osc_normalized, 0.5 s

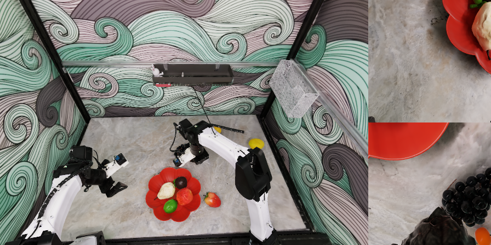R 359 -90 119, 18 -12 -98, 88 46 11, 53. L 247 247 152, 35 -51 -79, -83 -55 -1, 93. Camera -124 9 886, 68 -4 -73, -4 -100 2

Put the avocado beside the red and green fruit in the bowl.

[-0.315, 0.335, 0.001, 0.053, 0.070, 0.008, 0.73, 0.000, 0.000, 0.000, 0.000, 0.000, 0.000, -0.99]
